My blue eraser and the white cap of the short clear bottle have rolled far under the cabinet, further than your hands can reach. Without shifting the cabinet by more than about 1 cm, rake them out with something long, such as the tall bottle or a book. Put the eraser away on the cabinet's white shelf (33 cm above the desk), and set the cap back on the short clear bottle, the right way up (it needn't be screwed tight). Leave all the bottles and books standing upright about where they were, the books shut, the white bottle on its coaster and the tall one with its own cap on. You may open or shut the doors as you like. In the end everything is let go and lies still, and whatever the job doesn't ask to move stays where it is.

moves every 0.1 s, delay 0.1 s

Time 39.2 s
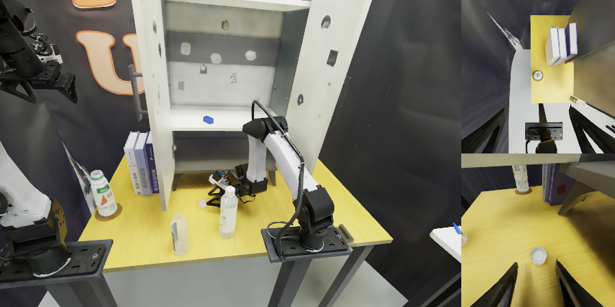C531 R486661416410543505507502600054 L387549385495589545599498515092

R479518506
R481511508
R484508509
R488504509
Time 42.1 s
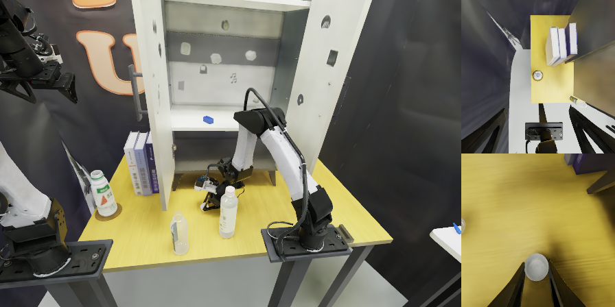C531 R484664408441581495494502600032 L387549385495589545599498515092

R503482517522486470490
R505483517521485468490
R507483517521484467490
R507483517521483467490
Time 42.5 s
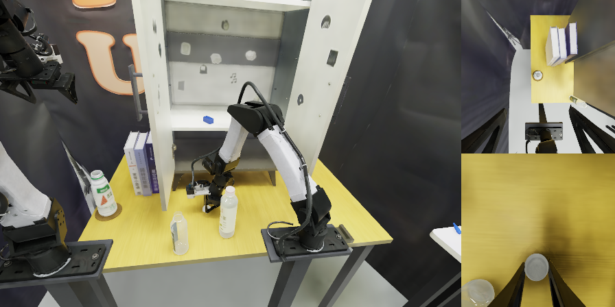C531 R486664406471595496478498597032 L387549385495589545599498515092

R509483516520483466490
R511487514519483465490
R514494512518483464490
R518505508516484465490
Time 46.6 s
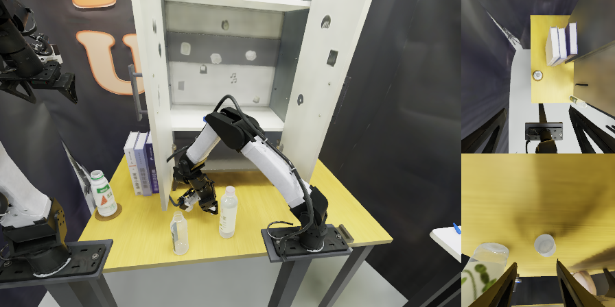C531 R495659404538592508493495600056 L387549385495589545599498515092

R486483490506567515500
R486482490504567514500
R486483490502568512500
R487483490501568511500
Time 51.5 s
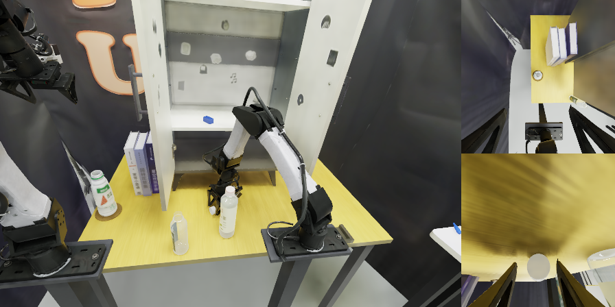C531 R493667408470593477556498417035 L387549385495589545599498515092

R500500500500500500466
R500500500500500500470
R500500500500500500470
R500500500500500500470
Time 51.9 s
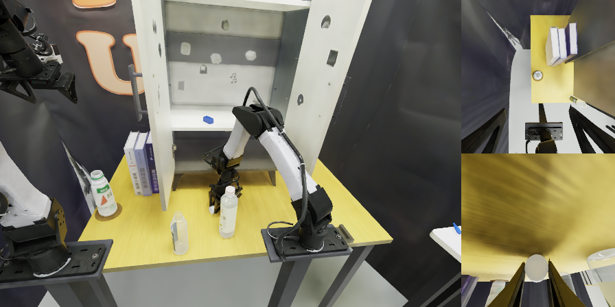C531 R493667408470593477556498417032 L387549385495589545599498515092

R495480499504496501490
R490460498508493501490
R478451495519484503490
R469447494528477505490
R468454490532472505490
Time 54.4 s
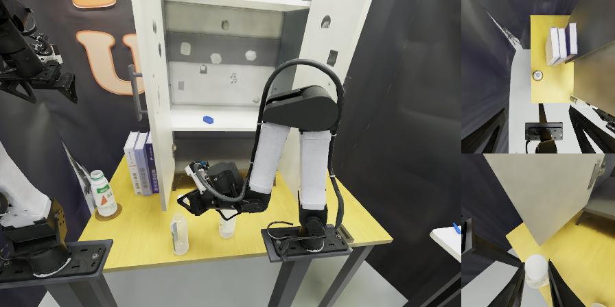C531 R470615369417541538550523584032 L387549385495589545599498515092

R515512480517487492490
R515512483515489492490
R514510485513490494490
R511507490509493495490
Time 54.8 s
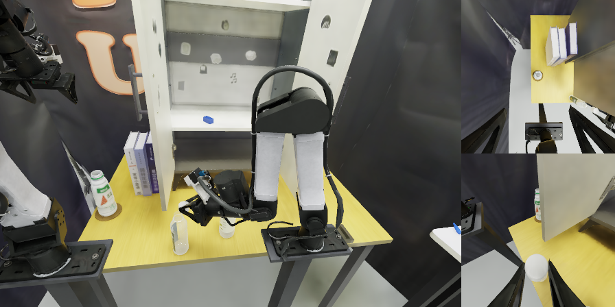C531 R473616362413537533537506593032 L387549385495589545599498515092

R510507495506496495490
R508503497504497497490
R508503498503498497490
R508503498502498498490
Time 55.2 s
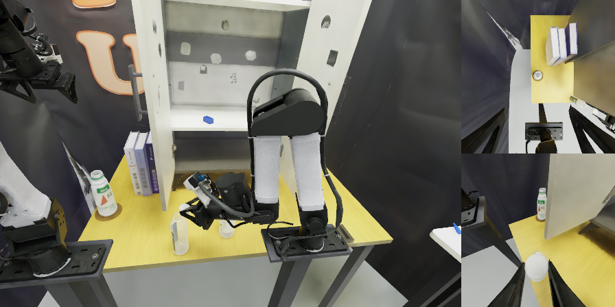C531 R473617362413538532535502594032 L387549385495589545599498515092

R508503498502498498490
R506501498
R503501499
hold
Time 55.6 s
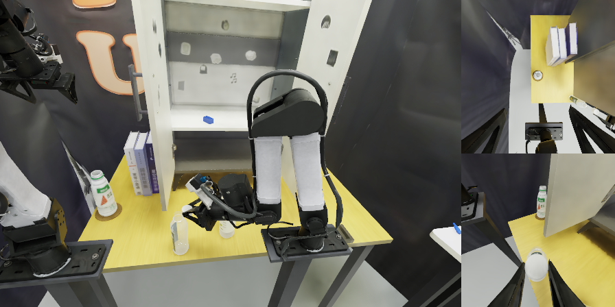C531 R475619361414540532534499594032 L387549385495589545599498515092

hold
hold
hold
R490503504
R480506507
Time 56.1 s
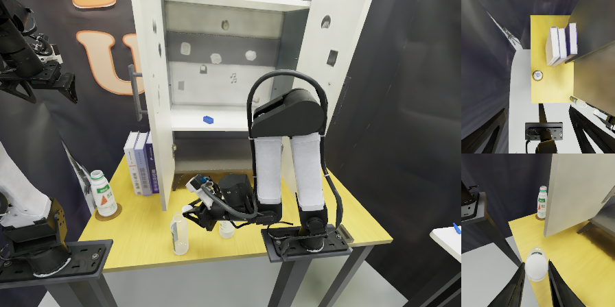C531 R475619361414540531534499594032 L387549385495589545599498515092

R473505508
R473502509
R481504507
R487507505
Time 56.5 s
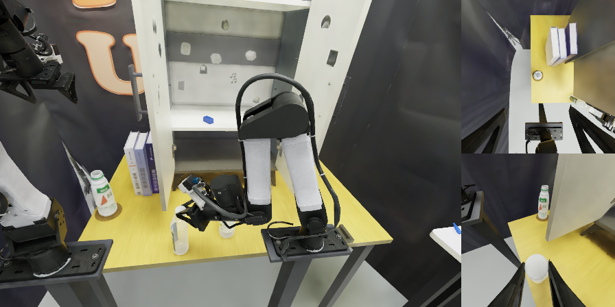C531 R469621362413540530533500594032 L387549385495589545599498515092

R491508504
R492507504
R492506504
R493507504
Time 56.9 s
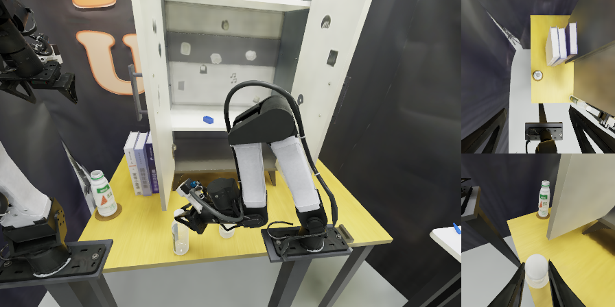C531 R468625362414540530533499594032 L387549385495589545599498515092

R494505504
R495504504
R497504504
R497504503
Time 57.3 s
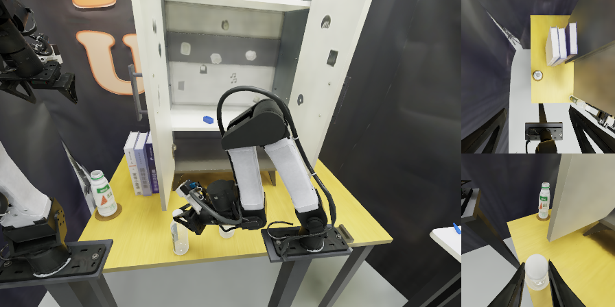C531 R468625363413538531533500594032 L387549385495589545599498515092

R497504503
R497504503
R498503502
R499503501
R500503500
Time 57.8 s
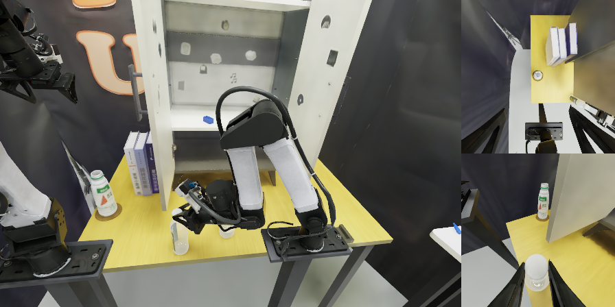C531 R467625364413538531534500594032 L387549385495589545599498515092

R500503500
R501503499
R501502499
R501502499
R501502499
hold
R501501499499500500528
R501501499499500499528
R501501499499500499522
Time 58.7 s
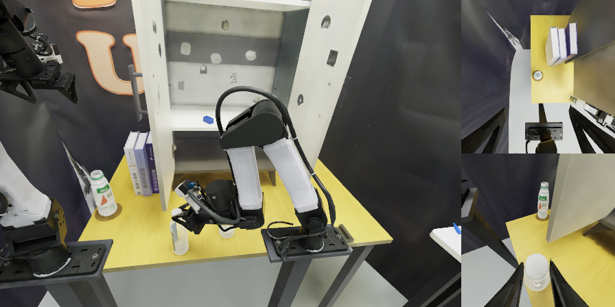C531 R468628363415542530533499594058 L387549385495589545599498515092

R497491501500501504500
R496490501501501504500
R497491501501501504500
R501480501
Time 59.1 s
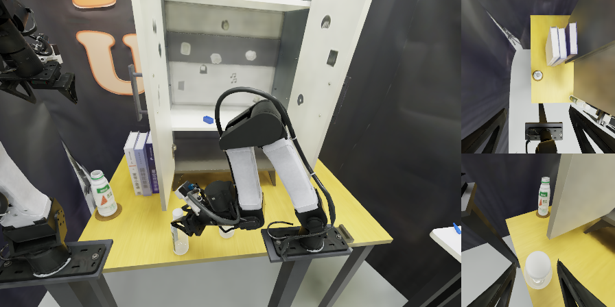C531 R467627363414541530533499594058 L387549385495589545599498515092

R504468500
R510462498
R513463496500501503500
R518478494
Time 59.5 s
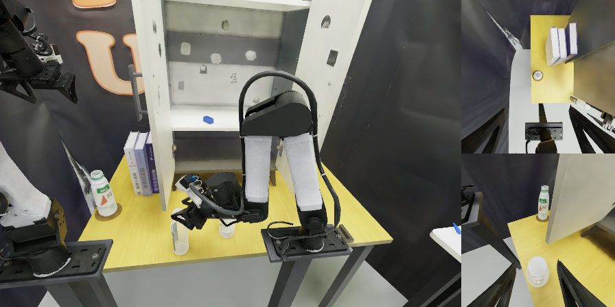C531 R469618363414540530533500594058 L387549385495589545599498515092

R518483494
R512491496
R508496498
R505500499
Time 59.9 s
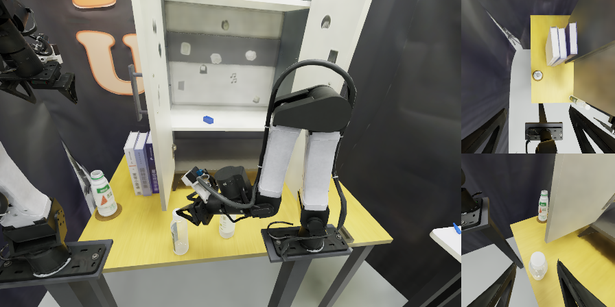C531 R473613361413539530533500594058 L387549385495589545599498515092

R505501500
R504500500
R504500500
R503500500
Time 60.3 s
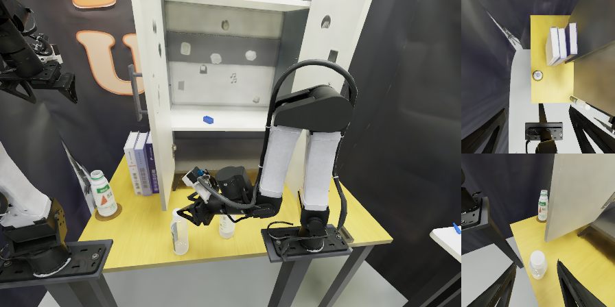C531 R473613361413540530533500594058 L387549385495589545599498515092

hold
hold
hold
hold
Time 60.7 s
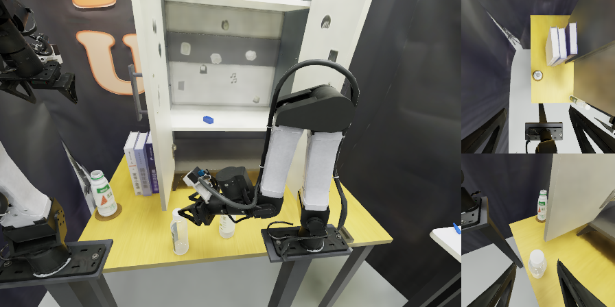C531 R474613362414540531534500594058 L387549385495589545599498515092

hold
hold
hold
hold
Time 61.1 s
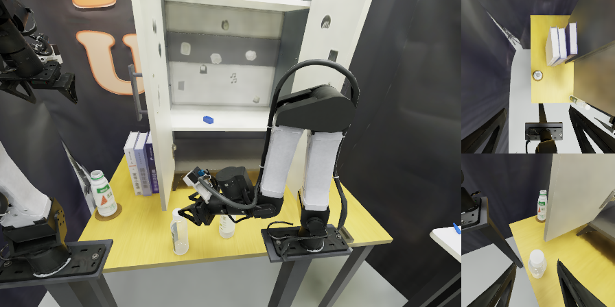C531 R474613362414540531534500594058 L387549385495589545599498515092

hold
hold
hold
hold
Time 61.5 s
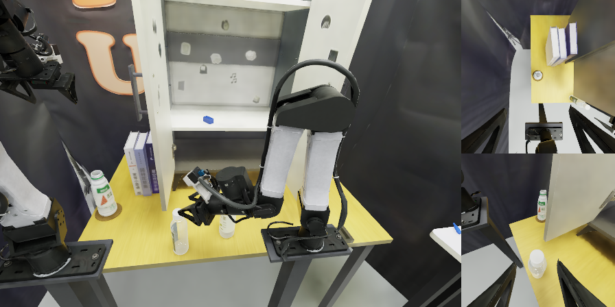C531 R474613362414540531534500594058 L387549385495589545599498515092

hold
hold
hold
hold
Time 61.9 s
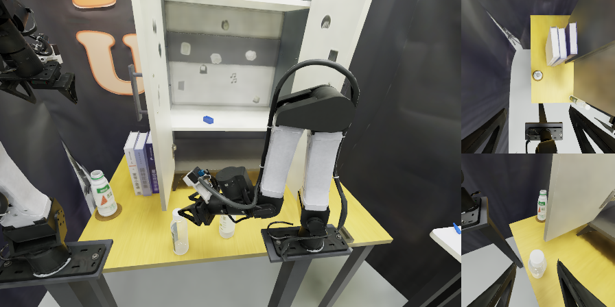C531 R474613362414540531534500594058 L387549385495589545599498515092

done
